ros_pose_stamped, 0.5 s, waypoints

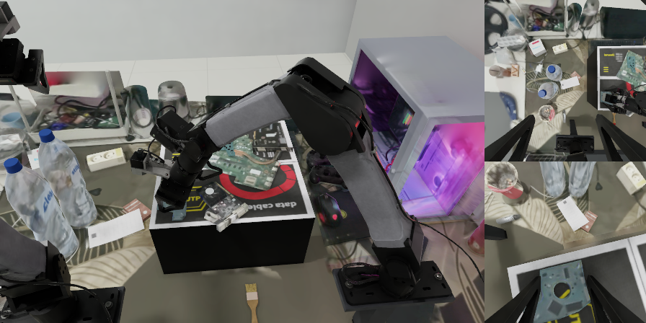R 259 139 226, 12 48 -87, 97 -24 0, 67. L 273 360 525, 47 2 -88, 1 -100 -2, 92. Camera -266 8 820, 73 -7 -68, -9 -100 0
right_pose: {position: {x: 0.2589, y: 0.1389, z: 0.2259}, orientation: {x: -0.763, y: -0.594, z: -0.199, w: 0.158}}
right_gripper: {position: 0.0670}
left_pose: {position: {x: 0.2735, y: 0.3604, z: 0.5255}, orientation: {x: -0.969, y: -0.004, z: -0.245, w: 0.010}}
left_gripper: {position: 0.0920}

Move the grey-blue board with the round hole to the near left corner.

right_pose: {position: {x: 0.2619, y: 0.1414, z: 0.2481}, orientation: {x: -0.757, y: -0.593, z: -0.222, w: 0.165}}
right_gripper: {position: 0.0841}
left_pose: {position: {x: 0.2734, y: 0.3604, z: 0.5256}, orientation: {x: -0.969, y: -0.004, z: -0.245, w: 0.010}}
left_gripper: {position: 0.0830}
